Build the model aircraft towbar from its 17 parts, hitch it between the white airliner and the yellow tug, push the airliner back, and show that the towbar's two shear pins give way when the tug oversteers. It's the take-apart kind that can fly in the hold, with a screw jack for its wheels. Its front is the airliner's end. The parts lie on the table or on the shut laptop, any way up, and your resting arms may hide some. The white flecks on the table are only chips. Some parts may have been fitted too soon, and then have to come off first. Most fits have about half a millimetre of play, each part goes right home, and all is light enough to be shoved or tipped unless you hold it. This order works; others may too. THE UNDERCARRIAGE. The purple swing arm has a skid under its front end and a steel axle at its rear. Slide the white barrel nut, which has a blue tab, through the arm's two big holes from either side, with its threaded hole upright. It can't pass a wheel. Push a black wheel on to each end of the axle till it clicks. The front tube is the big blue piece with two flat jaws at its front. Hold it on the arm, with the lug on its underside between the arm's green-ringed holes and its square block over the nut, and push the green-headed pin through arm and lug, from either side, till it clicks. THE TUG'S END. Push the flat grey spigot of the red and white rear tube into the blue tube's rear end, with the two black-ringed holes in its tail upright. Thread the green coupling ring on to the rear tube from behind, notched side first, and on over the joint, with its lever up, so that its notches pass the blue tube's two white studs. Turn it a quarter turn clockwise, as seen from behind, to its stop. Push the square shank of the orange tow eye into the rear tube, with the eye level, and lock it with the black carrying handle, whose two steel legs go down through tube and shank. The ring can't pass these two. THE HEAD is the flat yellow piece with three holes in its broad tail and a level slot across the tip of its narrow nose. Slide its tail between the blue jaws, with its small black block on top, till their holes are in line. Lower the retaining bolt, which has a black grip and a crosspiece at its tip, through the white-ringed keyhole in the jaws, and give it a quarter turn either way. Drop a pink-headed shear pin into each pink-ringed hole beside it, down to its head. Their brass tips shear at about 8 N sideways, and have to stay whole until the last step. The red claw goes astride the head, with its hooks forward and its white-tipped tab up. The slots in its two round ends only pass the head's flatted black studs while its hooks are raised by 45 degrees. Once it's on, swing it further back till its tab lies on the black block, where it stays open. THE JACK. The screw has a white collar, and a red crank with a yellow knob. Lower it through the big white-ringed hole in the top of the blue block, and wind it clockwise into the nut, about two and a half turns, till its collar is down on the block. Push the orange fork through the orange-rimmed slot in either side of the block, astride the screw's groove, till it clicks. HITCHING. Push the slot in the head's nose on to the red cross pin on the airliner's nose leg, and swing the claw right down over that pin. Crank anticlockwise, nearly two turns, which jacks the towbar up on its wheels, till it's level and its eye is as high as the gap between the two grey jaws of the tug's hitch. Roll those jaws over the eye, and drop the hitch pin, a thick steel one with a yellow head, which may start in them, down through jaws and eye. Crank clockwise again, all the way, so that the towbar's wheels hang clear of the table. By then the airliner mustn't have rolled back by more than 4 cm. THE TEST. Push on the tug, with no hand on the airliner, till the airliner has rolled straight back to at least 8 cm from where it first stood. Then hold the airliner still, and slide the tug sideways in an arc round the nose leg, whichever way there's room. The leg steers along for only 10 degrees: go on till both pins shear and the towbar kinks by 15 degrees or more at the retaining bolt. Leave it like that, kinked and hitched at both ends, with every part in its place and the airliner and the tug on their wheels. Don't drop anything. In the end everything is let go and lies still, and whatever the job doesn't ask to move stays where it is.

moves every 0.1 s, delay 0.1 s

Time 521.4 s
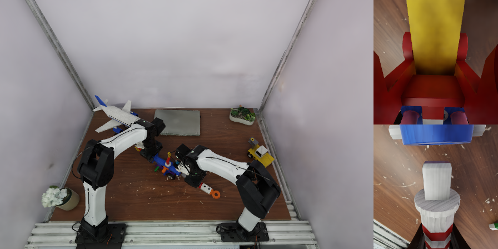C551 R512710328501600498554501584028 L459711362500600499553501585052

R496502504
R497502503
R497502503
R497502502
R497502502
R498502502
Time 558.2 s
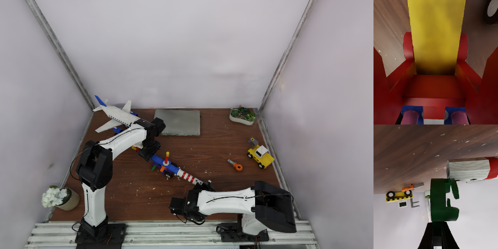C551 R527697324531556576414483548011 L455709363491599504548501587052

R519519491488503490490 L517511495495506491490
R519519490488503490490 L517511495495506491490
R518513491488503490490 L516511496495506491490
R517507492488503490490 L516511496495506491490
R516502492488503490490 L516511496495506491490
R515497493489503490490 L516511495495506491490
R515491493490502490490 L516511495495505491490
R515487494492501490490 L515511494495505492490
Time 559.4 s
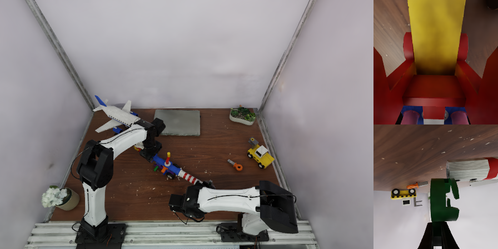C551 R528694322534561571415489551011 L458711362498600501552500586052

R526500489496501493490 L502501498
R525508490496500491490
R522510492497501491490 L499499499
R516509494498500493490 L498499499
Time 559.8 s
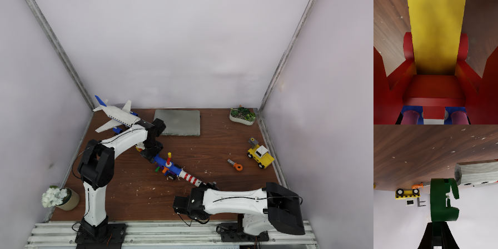C551 R533695320536562570415491551011 L459712362501600500553500585052

R511507496498500495490 L498499499
R510507498498500495490 L498499499
R510507498498500494490 L498499499
R510507498499500493490 L498499500
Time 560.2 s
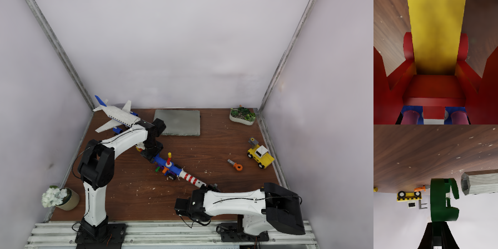C551 R533698320535563569415490552011 L460712362501600500553500585052

R510507498499500493490 L498499500
R510503498499500493490 L497499500
R510500498499500494490 L497499500
R510498498499500494490 L497499500
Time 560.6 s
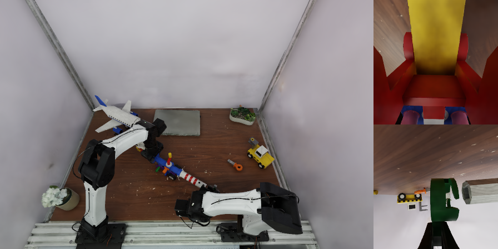C551 R533700320535563569415491552011 L460712362500600500553500585052

R511498498498500493490 L497499500
R511498498498500493490 L497499500
R511498498498500493490 L497499500
R511498498498500493490 L497499500
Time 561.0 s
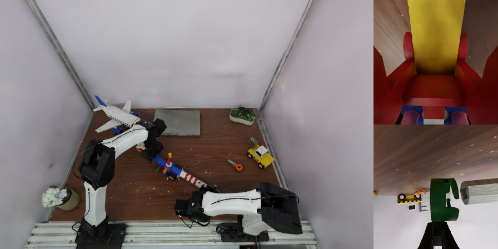C551 R533700320535563569415490552011 L460712362500600499553500585052

R510498498499500494490 L497499501
R508498499499500495490 L498499501
R505499499499500497490 L498499501
R502499500 L498499501
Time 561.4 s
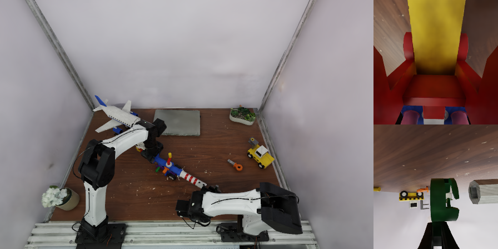C551 R536700319538562569415495552011 L460712362500600499553500585052

L498499501
L498499501
hold
hold
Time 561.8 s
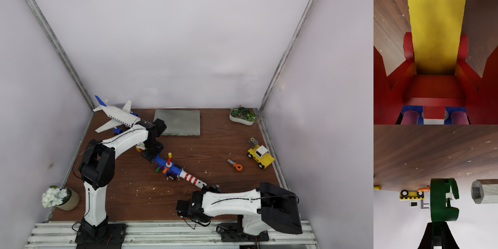C551 R536700319539562569415496552011 L460712362500600499553501585052

R497501503500499499490
R496503506501499498490
R493504508
R490504509
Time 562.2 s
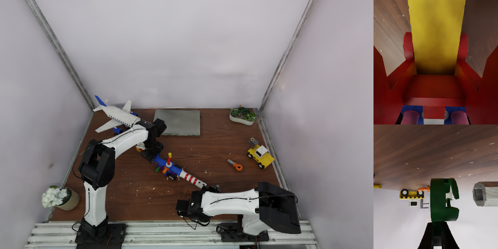C551 R536700319540561568414499551011 L460712362500600499553501585052

R489501509502499503490
R487499509503499504490
R485497509503499504490
R485496509503499504490
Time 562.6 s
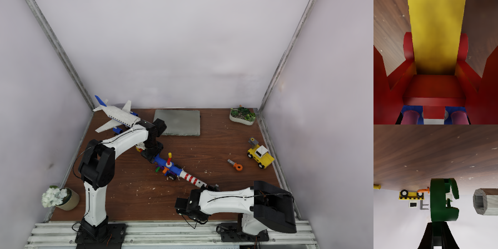C551 R536702320541562567414501552011 L460712362500600499553501585052

R484496509504499504490
R485496509504499503490
R487496508504499503490
R489495507504499504490
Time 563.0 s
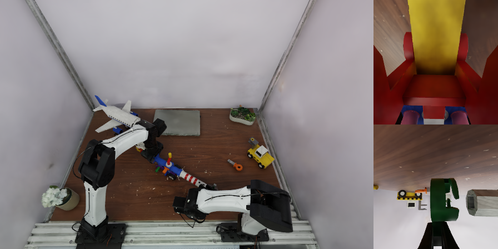C551 R533702321541562567414502551011 L460712362500600500553501585052

R490495507504499504490
R491495506504499504490
R491495506504499504490
R491495506504499504490
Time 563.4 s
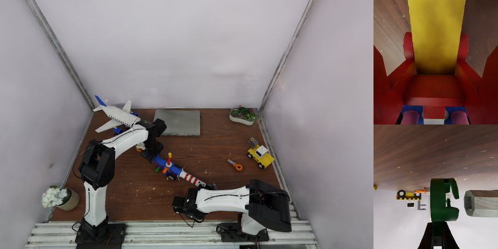C551 R533702322541561567414501551011 L460712362500600500553501585052

R492495505503500503490
R495496504502500502490
R498498502
hold
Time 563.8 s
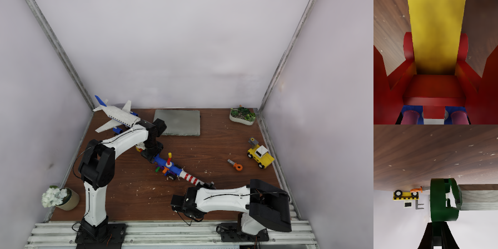C551 R531701323539561569414497551011 L460712362499600500553501585052

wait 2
R498501500
R495502501500500501490
R493502502
R491501504
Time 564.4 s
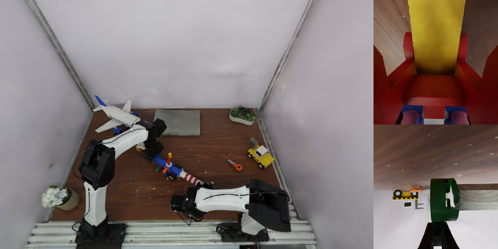C551 R530701323539561569414497551011 L460712362499600500553501585052

R492500504
R492500504
R492500504
R492501504
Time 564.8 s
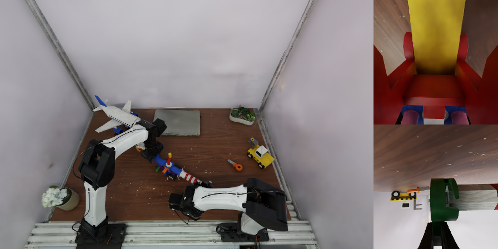C551 R528701325538561569414496551011 L460712362499600500553501585052

R492500504
R492500504
R492500505
R492500505
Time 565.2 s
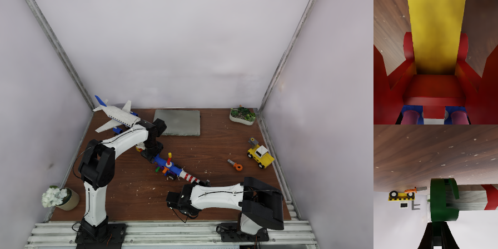C551 R526701326538561569414496551011 L460712362499600500553501585052

R491501505
R492500504
R490499505
R491499505
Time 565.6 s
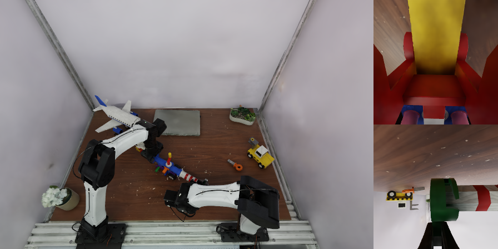C551 R524701327538561569414497551011 L459712362499600500553501585052

R492500505
R492500504502500499490
R491500503503500498490
R490500503503500498490
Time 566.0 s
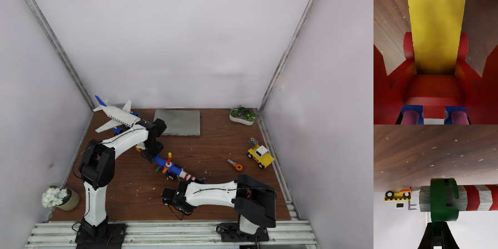C551 R521701328539561569414497551011 L459712362499600500553501585052

R491499503504500498490
R492498503504500498490
R493498502504500498490
R493498502504500498490
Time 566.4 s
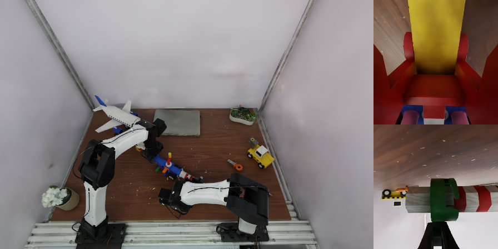C551 R519701330540558571414497551011 L459712362499600500553501585052

R493498502504500498490
R493498502503500497490
R493498502504500497490
R493498502504500497490
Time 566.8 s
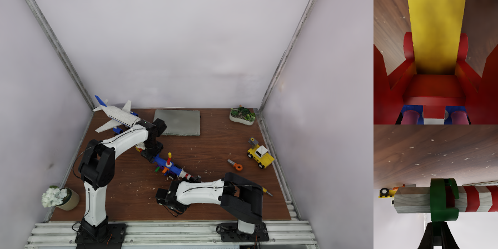C551 R516701331540556573414496551011 L459712362499600500553501585052

R494498502504500497490
R494498502504500497490
R493498502504500497490
R494498502504500497490
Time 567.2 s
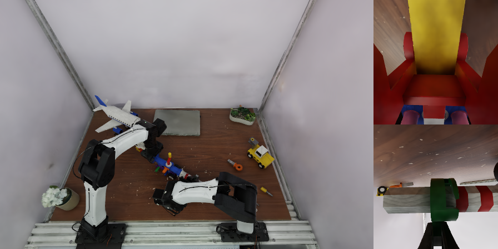C551 R514701332541553574414496551011 L459712362499600500553501585052

R493498502504500497490
R494498502504500497490
R494498502504500497490
R494498502504500496490
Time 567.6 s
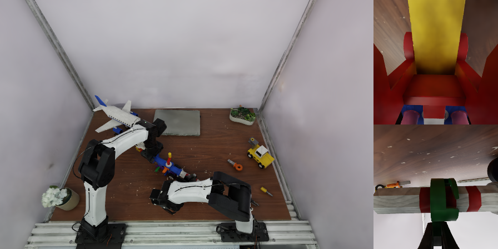C551 R511701333542550576414495551011 L459712362499600500553501585052

R493498502504500496490
R494498502504500496490
R494498502504500496490
R494498502504500496490
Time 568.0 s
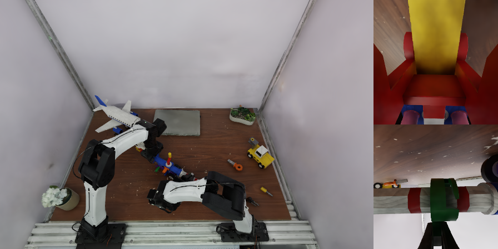C551 R508701334543547577414496551011 L459712362499600500553501585052

R494498502504499496490
R494498502504499496490
R494498502504499496490
R494499502504500496490
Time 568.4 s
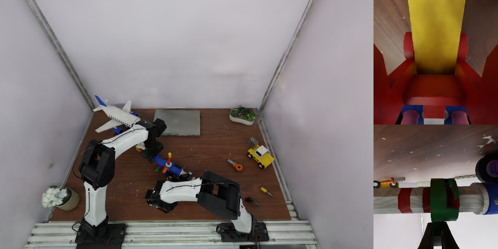C551 R506700335544544578414496551011 L459712362499600500553501585052

R494499502504500496490
R494498502504500496490
R496498502503500497490
R497499502502500497490
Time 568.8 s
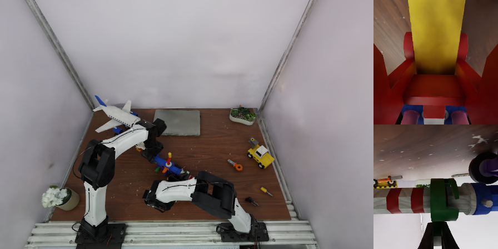C551 R503700336545541579414495551011 L459712362499600500553501585052

R498499503501500497490
R499499502501500496490
R500499501500500496490
R502500500500500496490
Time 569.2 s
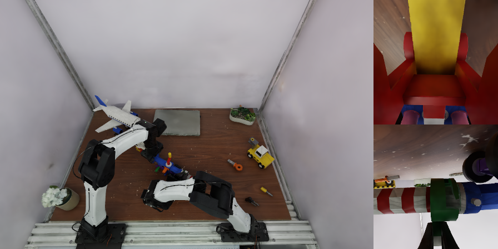C551 R502700337545540580414494551011 L459712362499600500553501585052

R503500499500500497490
R503500499500500497490
R503500499500500497490
R503500499500500497490
R502500499
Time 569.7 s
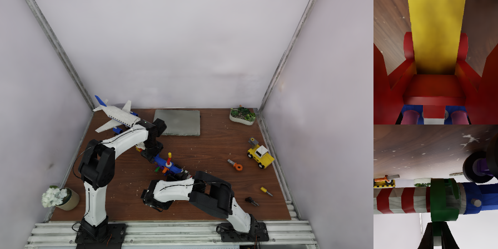C551 R502700337545540580414495551011 L459712362499600500553501585052

hold
hold
hold
hold
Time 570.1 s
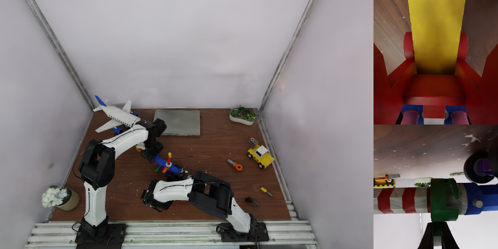C551 R502700337546539580414496551011 L459712362499600500553501585052

hold
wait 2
R498500501
R495500503
R493500503
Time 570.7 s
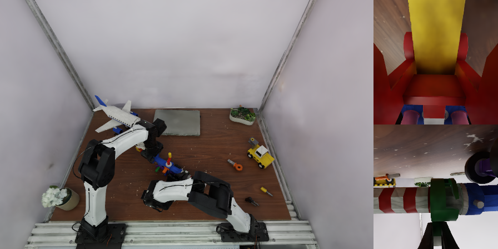C551 R502700337546539580414497551011 L459712362499600500553501585052

R492500504
R492500505
R492500505
R492500505
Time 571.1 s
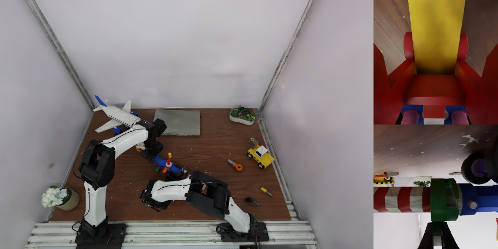C551 R501700338546538580414498550011 L459712362499600500553501585052

R491500505501500503490
R492500505
R492500505
R491500505500500503490
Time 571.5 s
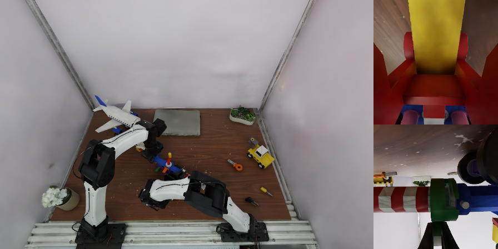C551 R499700338547537580414499550011 L459712362499600500553501585052

R490500506500500504490
R490500506501501505490
R489501507501501506490
R489501506502501506490
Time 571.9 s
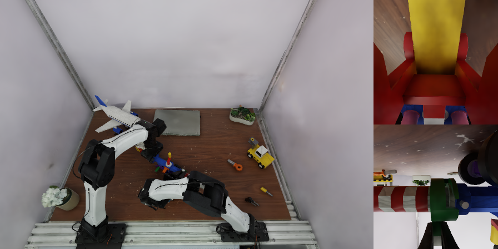C551 R498700339547537580414501550011 L459712362499600500553501585052

R493501505501500506490
R494501504501500505490
R495501503501500505490
R495501503501500505490
R495501503501500505490
R495501503501500505490
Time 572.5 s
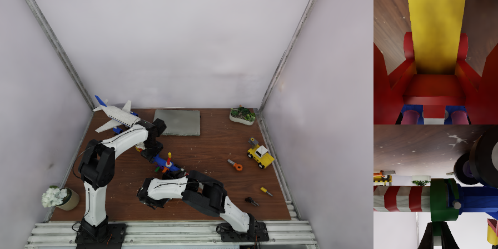C551 R497700339547537580414501550011 L459712362499600500553501585052

R495501503501501505490
R500500500500500500490
hold
hold
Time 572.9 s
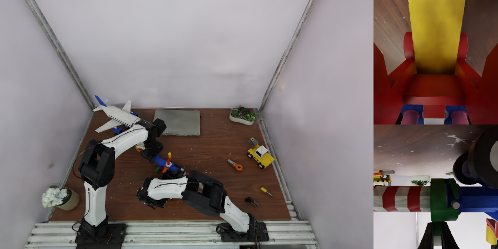C551 R497700340547537580413501550011 L459712362499600500553501585052

hold
R500500500500500502490
R501500500501501504490
R500501501501501504490
R499501501501501504490
R499501501501501504490
R498501501501501504490
R498500502501501504490
R497500502501500504490
R496500503501500504490
R496500503501501504490
R496500503501501504490
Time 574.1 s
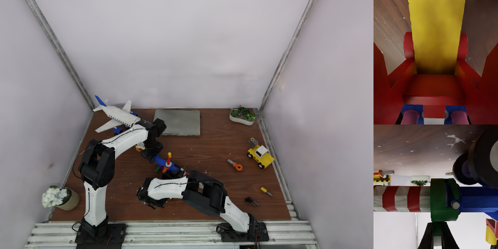C551 R497700340547537580413501550011 L459712362499600500553501585052

R496500503501501504490
R496500502501501504490
R497500502501500503490
R497500502501500503490
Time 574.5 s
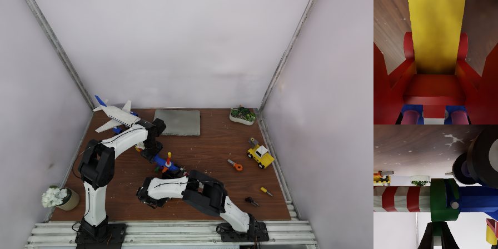C551 R497700340546538580413500550011 L459712362499600500552501585052

R497500501501500503490
R497500501501501503490
R497500501501501503490
R497500501501500503490
R498500501
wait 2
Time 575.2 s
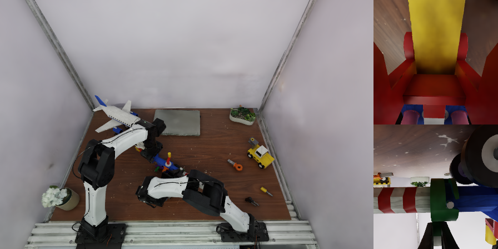C551 R496700341546538580414498550011 L459712362499600500552501585052

R499502500496500503490
R498504501492499506490
R497506501488499508490
R496508501486499510490
R497509502483499511490
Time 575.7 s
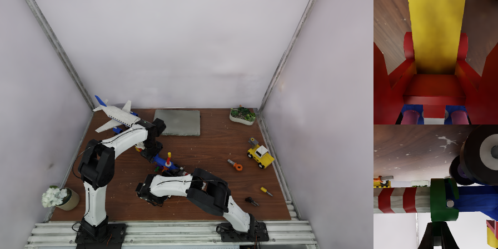C551 R496700341544547577414498551011 L459712362499600500552501585052

R499508502480498512490
R499509502477498514490
R499509502476498514490
R499509501475498514490
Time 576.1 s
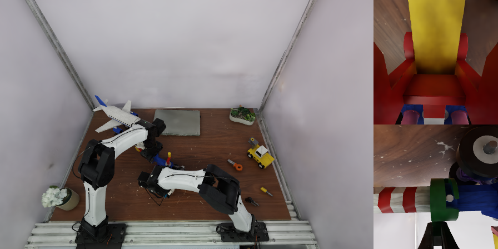C551 R497700343539563568414497552011 L459712362499600500552501585052

R499509500475497514490
R499510499475497514490
R499510498476497514490
R499510497476497514490
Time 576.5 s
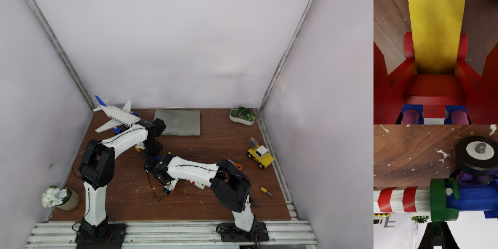C551 R498701345529581551415498553011 L459712362499600500552501585052

R499510497475497514490
R498510496475497514490
R498510496474497514490
R498509495475497514506
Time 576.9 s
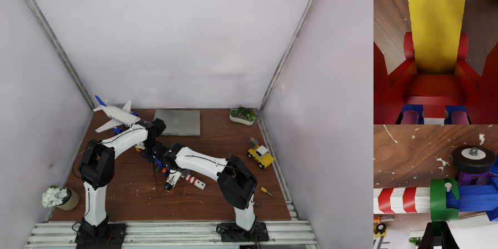C551 R499703346517593532415497553011 L459712362499600500552501585052

R498509495475497515500
R498509495477498513500
R498509495479498512500
R498509495480498511500
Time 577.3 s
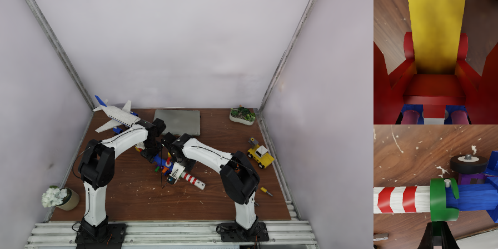C551 R500705347504599512416497553011 L459712362499600500552501585052

R498509494480498510500
R497509494480499510500
R497510494480499510500
R497510493480499511500
